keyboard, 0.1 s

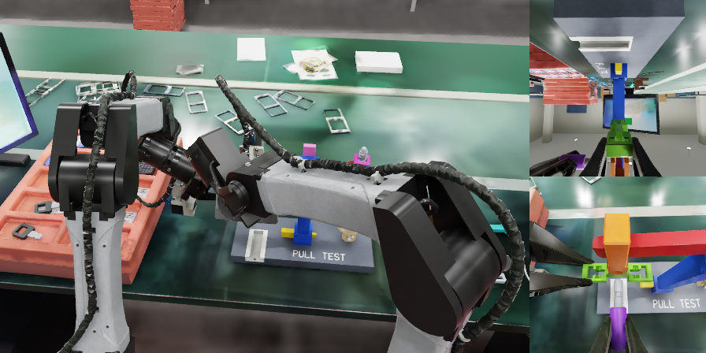R -21 558 592, 8 70 71, 99 0 -11, 13. L -59 592 657, 85 52 -10, 12 1 99, 24. Camera 730, 0 64 76, 100 0 0

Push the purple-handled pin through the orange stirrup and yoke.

R> x13 L> r3 x24
